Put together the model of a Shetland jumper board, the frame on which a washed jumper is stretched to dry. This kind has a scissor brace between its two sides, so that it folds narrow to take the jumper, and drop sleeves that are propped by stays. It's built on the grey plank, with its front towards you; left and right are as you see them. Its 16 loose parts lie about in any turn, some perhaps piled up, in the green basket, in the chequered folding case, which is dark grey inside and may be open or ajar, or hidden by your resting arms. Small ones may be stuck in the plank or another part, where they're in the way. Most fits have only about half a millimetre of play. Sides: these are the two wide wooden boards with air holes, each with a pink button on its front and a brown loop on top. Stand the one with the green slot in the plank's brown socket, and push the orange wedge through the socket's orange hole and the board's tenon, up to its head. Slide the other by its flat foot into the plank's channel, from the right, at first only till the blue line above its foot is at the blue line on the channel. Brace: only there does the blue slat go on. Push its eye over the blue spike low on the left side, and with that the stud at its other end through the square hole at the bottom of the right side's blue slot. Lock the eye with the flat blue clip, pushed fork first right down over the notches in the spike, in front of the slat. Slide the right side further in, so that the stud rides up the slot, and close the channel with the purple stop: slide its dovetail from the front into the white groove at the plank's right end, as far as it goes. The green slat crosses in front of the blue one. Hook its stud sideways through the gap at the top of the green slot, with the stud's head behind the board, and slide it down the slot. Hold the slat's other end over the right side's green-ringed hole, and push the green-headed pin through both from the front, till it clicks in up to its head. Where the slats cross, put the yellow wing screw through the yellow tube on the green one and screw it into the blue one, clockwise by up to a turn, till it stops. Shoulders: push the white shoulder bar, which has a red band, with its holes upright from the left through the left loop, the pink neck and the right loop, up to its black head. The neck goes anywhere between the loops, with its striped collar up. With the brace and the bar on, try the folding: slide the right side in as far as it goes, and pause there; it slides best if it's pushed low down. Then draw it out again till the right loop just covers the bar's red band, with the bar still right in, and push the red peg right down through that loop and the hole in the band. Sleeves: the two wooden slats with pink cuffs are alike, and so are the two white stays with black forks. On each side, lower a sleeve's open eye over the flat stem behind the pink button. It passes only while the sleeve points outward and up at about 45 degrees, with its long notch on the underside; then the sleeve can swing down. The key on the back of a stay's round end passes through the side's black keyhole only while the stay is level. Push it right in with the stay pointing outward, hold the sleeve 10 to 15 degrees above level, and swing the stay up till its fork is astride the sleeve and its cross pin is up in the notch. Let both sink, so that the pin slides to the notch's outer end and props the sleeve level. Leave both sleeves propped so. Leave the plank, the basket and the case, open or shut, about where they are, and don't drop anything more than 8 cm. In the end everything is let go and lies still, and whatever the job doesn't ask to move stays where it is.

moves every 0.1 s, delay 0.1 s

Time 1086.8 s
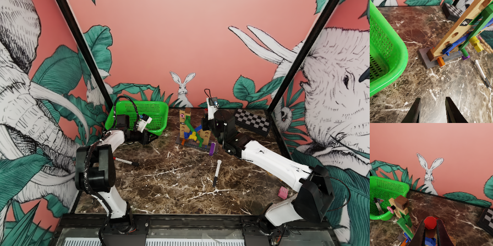C550 R525640385477523594597497525014 L461686379575554538564456436032

R514520465488497485490
R516528465487496482490
R515524473490497485490
R515527474489496484490
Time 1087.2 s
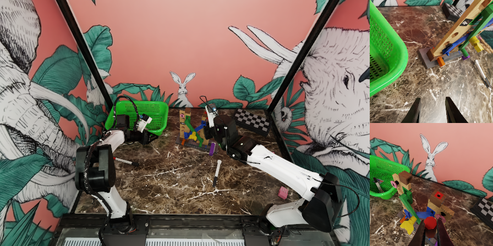C550 R527646375477537590595488529014 L461686379575554538564456436032

R516528474489495484490
R514520477491496487490
R515522477490495486490
R516525477489493485490
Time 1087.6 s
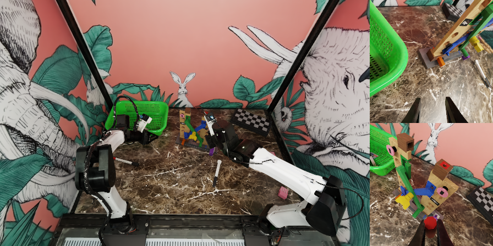C550 R531656369481551584591477535014 L461686379575554538564456436032

R513520481491494488490
R514524481489492487490
R514525482488491487490
R516532481485490485490
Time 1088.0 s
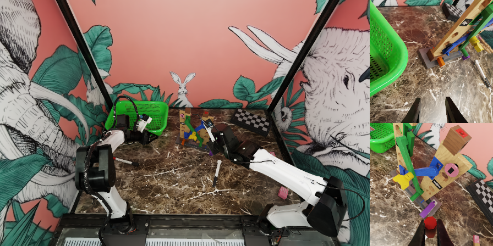C550 R534664364484562577585468543014 L461686379575554538564456436032

R518536481483489484490
R519539483482488483490
R519542484480487483490
R519544484479487484490
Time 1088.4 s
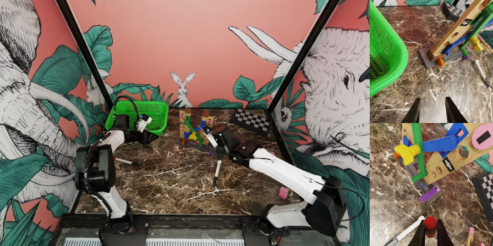C550 R539674359488574566575463555014 L461686379575554538564456436032

R520543483478486485490
R521541483477486486490
R522540482477486486490
R523538481476487487490
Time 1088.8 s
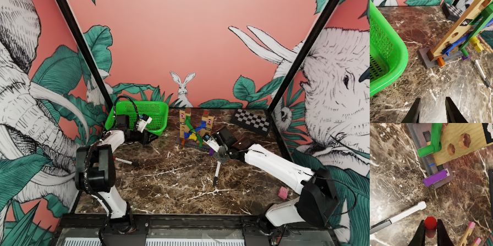C550 R545686356495587548562465570014 L461686379575554538564456436032

R524534480476487488490
R526531478476487489490
R527528478476487490490
R525526477476488491490
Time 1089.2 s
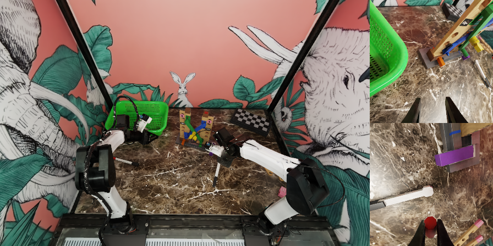C550 R553698352504596528550474583014 L461686379575554538564456436032

R524525477477489492490
R522523478478491494490
R520521479481492495490
R513513483486494497490
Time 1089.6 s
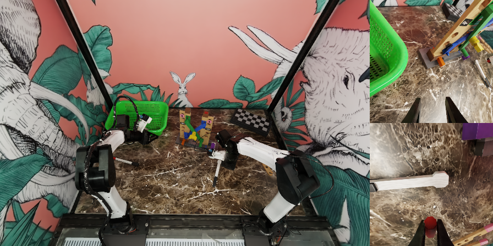C550 R560707348511599510541487590014 L461686379575554538564456436032

R509514484488496498490
R508515485490497499490
R507515485491498500490
R506514488492499500490
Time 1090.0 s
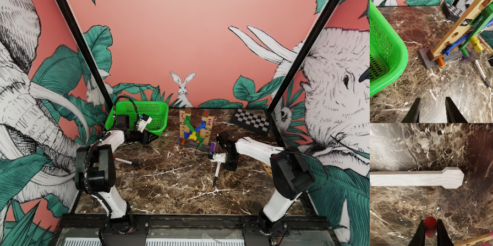C550 R562712346514599503536492593014 L461686379575554538564456436032

R503512491494500501490
R502511493495500501490
R503509492495501501490
R503508492495501501490
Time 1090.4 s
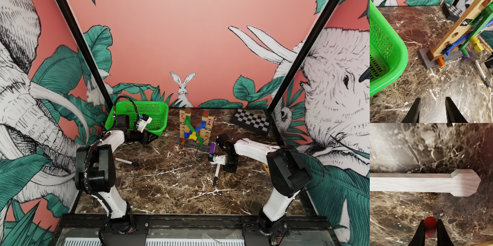C550 R562715345514599502535493593014 L461686379575554538564456436032

R503508492495501501490
R503510491495501501490
R503511491495501501490
R503508491495501501490
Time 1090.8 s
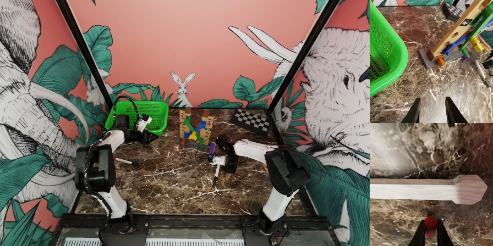C550 R562718345514599502535493593014 L461686379575554538564456436032

R503504492495501501490
R503502492495501501490
R503502491495501501490
R503502491495501501490
R503502491495501501490
R503502492495501501490
R503502492495500501490
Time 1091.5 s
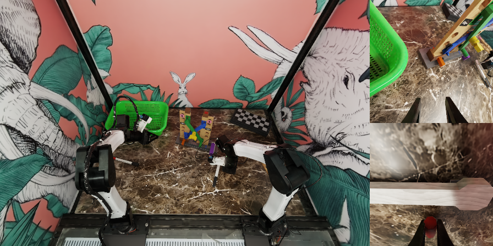C550 R562719345514599502536493593014 L461686379575554538564456436032

R503502491495500501490
R503502492495500500490
R503502491495500500490
R503502492496501500490
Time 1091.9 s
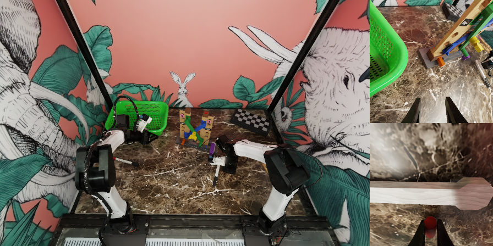C550 R562719345513599501535494593014 L461686379575554538564456436032

R503502492496501500490
R503502492496501500490
R503502492496501500490
R501501495497500500490
R500501497499500500490
R500501497499500500514
R500501497499500500513
R500501497499500500512
R500500499
hold
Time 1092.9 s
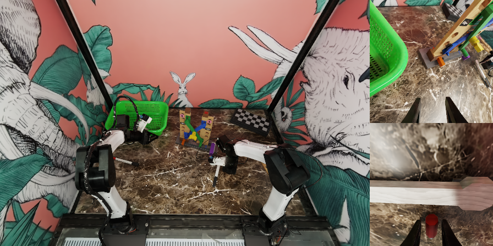C550 R563719345513599501536495593027 L461686379575554538564456436032

hold
R498490499 L497503500497498501506
R497480499 L495505500494495501506
R495468500 L491509500490491502500
R493457503 L488512500487487503500
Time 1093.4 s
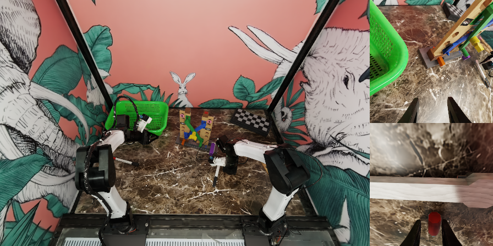C550 R563718344514599498535497593027 L461687379574555538565455438037

R501450501502501502500 L483513499484483505500
R510447496500502503500 L480514498483480505500
R512459493499502502500 L483511497486484505500
R523468490498503503540 L482509496487484505500
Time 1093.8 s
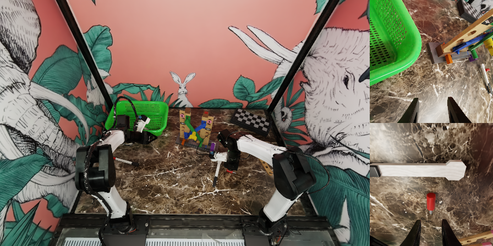C550 R564705345511599499538497593027 L458690379566563540574450455037

R530475487497503504540 L480507495488483505500
R531477487497502505522 L481505495489483505500
R534482484498502505500 L480505495490483505500
R534488480497500506500 L481506494490483504500
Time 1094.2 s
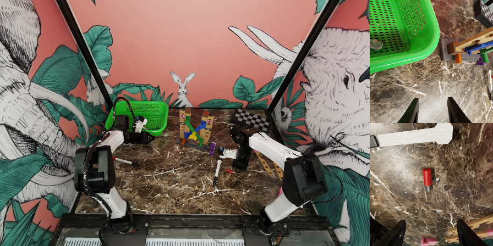C550 R572700343508600496543500590067 L455692379559569541580450469037

R538492478497501506500 L480507494489482504500
R539495480498500506500 L479507493489481505500
R538498481500499506500 L478506493490481505500
R537501481500498505500 L477506492490481505500
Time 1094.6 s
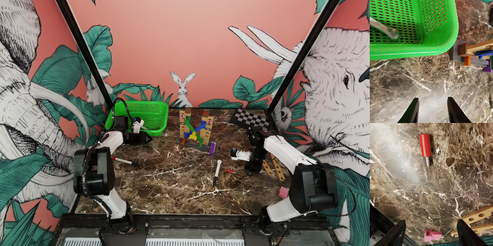C550 R586699337502600492548506587067 L451694378551575542585450485037

R537503483501498505500 L477507491490481505500
R536504485502498504500 L477508491490481505500
R537505486503498504500 L477508490490481505500
R523501492503497502500 L482505492492485505500
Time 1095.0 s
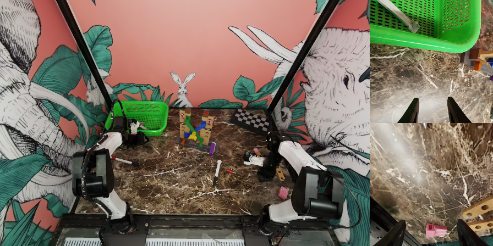C550 R601702329497599489553511584067 L446696377540581543588453505037

R524501493504497501500 L481505491493485505500
R527501492503498501500 L480506490492484505500
R535503487502501501500 L479506489492483505500
R539503484501502500500 L476508487490480506500
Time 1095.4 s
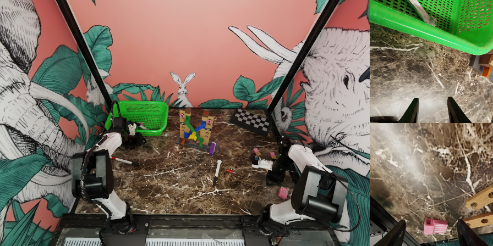C550 R608704326494599490554511583067 L443697376534584542588456517037

R538504483500501500500 L474510486489478506500
R530504486 L477508487491481506500
R528505486499499500500 L475509485490479506500
R528504486498500499500 L473511482488477507500
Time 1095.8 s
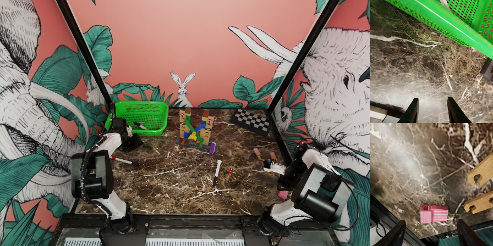C550 R619705321492599491560512579067 L438700374524589539586462534037

R526507487 L471511480487475508500
R522508489498500499500 L470512478487473509500
R514504495 L470511477487472509500
R509501497500498498500 L470511477486472509500
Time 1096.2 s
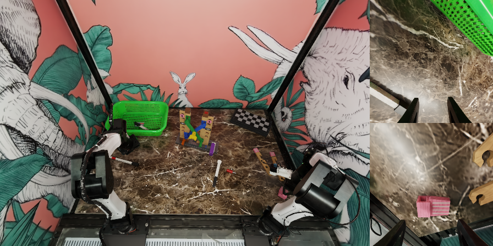C550 R626709317490599490562514577067 L432702371511593534579471555037

R505498499500498498500 L471510476486472509500
R504498499 L471509476487471509500
R503498498 L473508478487471510500
R503498498 L474507480488471510500
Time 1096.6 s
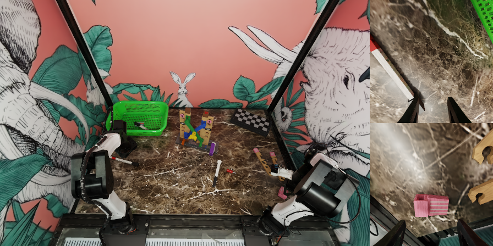C550 R627709317490599490561514578067 L426705366497597524562483576037

R503498498 L475506482489473510500
R502498499 L477504484490475510500
R501498499 L481503487492481509500
R501498500 L483503489493484509500
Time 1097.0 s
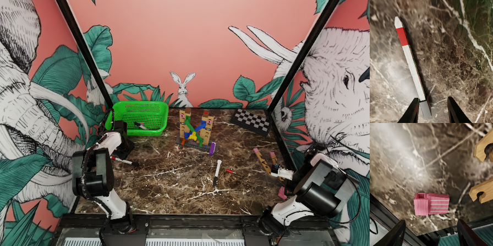C550 R627709317491599489560514578067 L422706363488598516547491588037

R501498500 L484503488494485508500
R500498501 L485503489494488507500
R500498501 L486504491495490507500
R500498501 L486506492495491506500
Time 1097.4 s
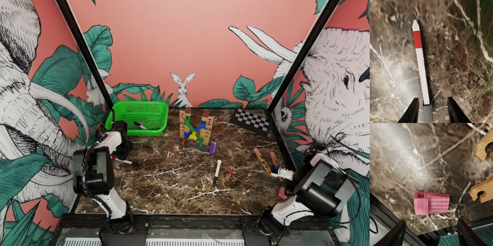C550 R628709316492599489560514579067 L419707362483598512537495593037

R500498501 L486507493495492506500
R500498501 L487506493496493506500
R500498501 L488504494496494506500
L488502495497495505500
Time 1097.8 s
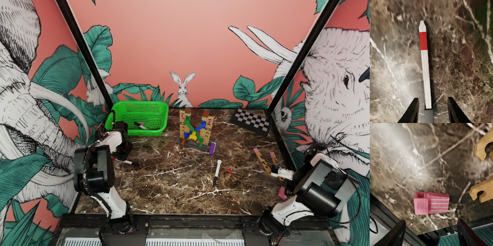C550 R628709317492599489560514579067 L418709361481598509532497595037

L489502495497496505500
L490502495497497505500
L490502495497497505500
L492501496497497504500
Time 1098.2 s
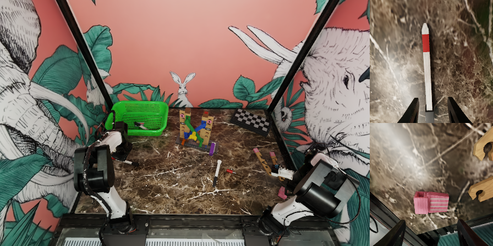C550 R628709317492599489560513579067 L417709361480598508531498595037

L494501497498498502500
L497499498
L499499498
hold
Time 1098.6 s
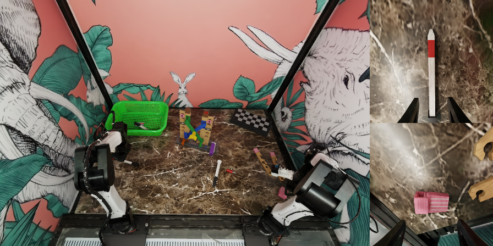C550 R628709317492599489560513579067 L415709360477597506528501596037

hold
hold
hold
hold
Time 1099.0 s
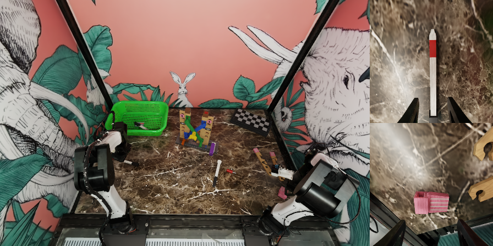C550 R628709317492599489560513579067 L415709360477597505528502596037

hold
L499507501
L497513501500500499500
L496518501
L497517500
L499518499500501498500
L500517498
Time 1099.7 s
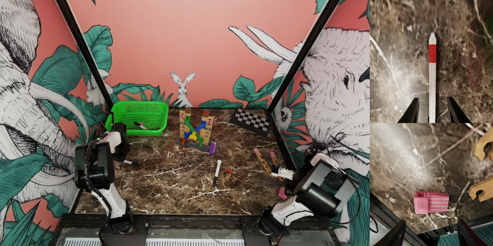C550 R628709317492599489560513579067 L413712361476597506527501596037

L501518498
L501518498
L502515498
L502515498
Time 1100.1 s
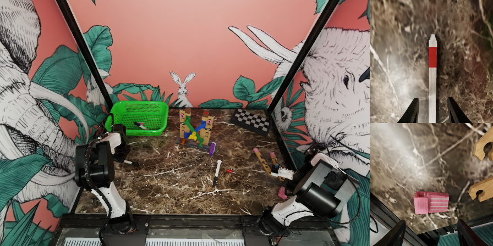C550 R628709317492599489560513579067 L413715361476597506526501596037

L502516498
L503515497
L503513496499502498500
L503510496
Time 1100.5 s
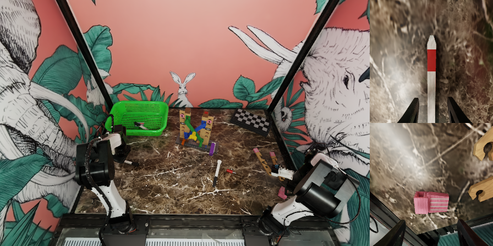C550 R628709317492599489560513579067 L412717362476597506527500596037

L503508497
L503508496
L504508496498501498500
L503507496
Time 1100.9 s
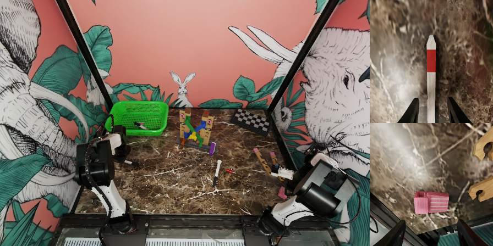C550 R628709317492599489560513579067 L412717361477597506527500596037

L502505497
L502503498
L501501499
hold
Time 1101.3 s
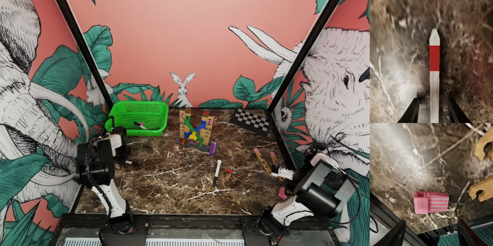C550 R628709317492599489560513579067 L413719360478597505528501596037

hold
L500499501501500500462
L500499501501500500462
L500499500500500500484
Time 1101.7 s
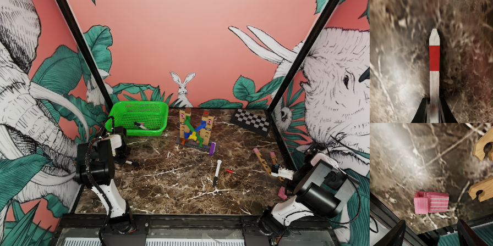C550 R628709317492599489560513579067 L413719360478597505528501596013

L500499500500500500491
L500499500500500500491
L500499500500500500491
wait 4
R498508500
R496515500
R495520500
R494522498
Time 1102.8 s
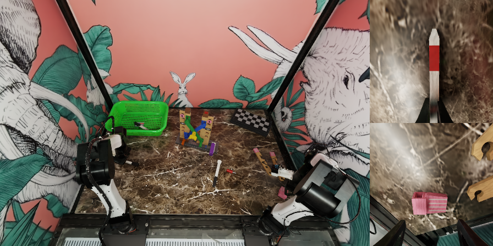C550 R628710317493599490561512578067 L413719360478597505528501596009

R495521499
R496520498
R496520497
R495517497
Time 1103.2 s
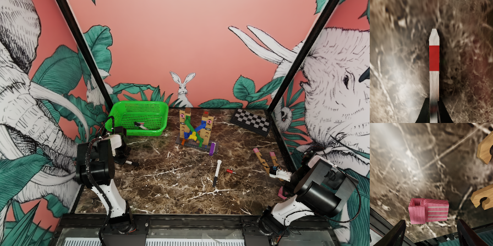C550 R627713317493599491561511578067 L413719360478597505528501596009

R495517497
R495517496498500502500
R494516496497500502500
R494514496497500502500
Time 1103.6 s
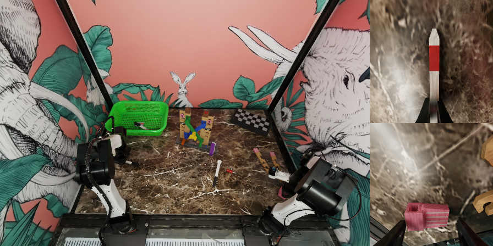C550 R627716317493599491561511578067 L413719360478597505528501596009

R495511496498500502500
R495510496498500502500
R494509495497500502500
R494509495497500502500
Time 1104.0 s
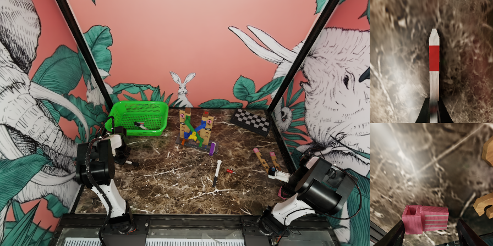C550 R628717317494599492561510578067 L413719360478597505528501596009

R494508495497500502500
R497505497
R499502499
hold
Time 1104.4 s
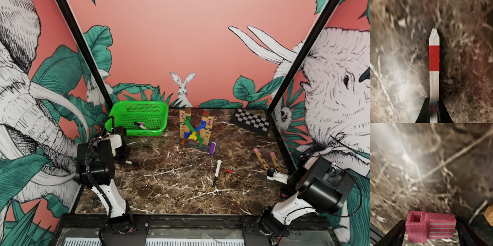C550 R626719316492599489561513578067 L413719360478597505528501596009

hold
R500501500500500500460
R500501500500500500460
R500500499500500500460
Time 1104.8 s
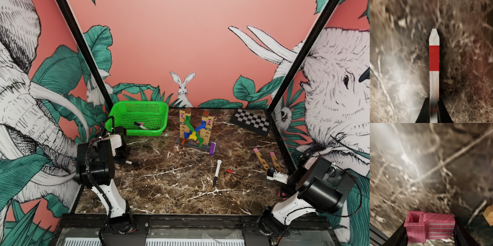C550 R626719316492599490561513578055 L413719360478597505528501596009

R500500499500500500460
R500500499500500500460
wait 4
R500490500 L500491501501501500491
R500480501500499499490 L501482502501502500491
